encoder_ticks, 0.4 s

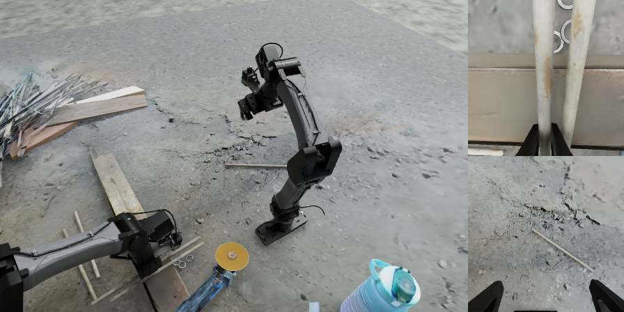R joints -13 77 102 -86 -6 -12, 275 -441 345, 49 1 -87, 2 -100 0, 92. L joints -77 111 83 -63 0 8, 82 55 74, 1 2 -100, -100 -8 -1, 13. Camera -294 -22 902, 58 -34 -74, -51 -86 0
1903,2920,3210,1072,1980,1910,92,1169,3313,2994,1336,2048,2135,13

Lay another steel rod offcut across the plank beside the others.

1903,2920,3210,1072,1980,1910,92,1169,3309,3006,1320,2048,2135,27
